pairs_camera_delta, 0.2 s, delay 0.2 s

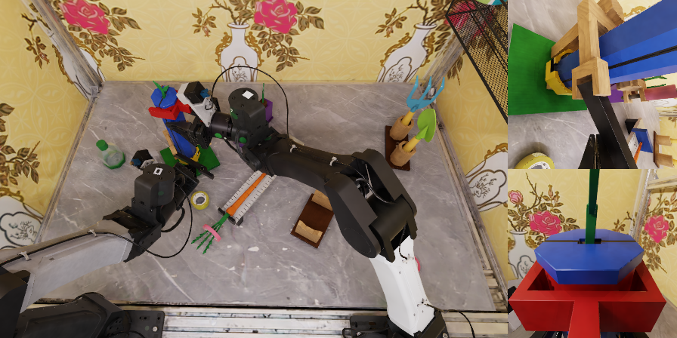R -177 -120 645, -96 -22 18, 28 -87 41, 48. L -158 0 713, 21 -50 84, 60 -61 -52, 0. Camera 726, -2 -49 -87

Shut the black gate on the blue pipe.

R: position x=+0 y=+4 z=+7 rotation rx=-1.2 ry=+0.9 rz=-0.4 grip=-43 | L: position x=+6 y=-7 z=-13 rotation rx=+2.7 ry=+2.4 rz=-0.9
